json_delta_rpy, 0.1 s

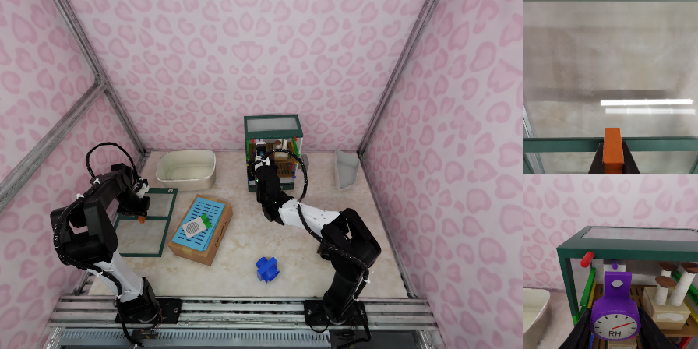R 451 -55 278, 100 10 -1, 10 -99 3, 42. L 323 412 70, 9 3 -100, 1 -100 -3, 14. Camera -145 -62 880, 64 0 -77, 1 -100 0

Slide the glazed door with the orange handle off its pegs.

{"right": {"grip": 0.00}, "left": {"position": {"x": 0.1, "y": 0.3, "z": -0.9}, "grip": 0.00}}
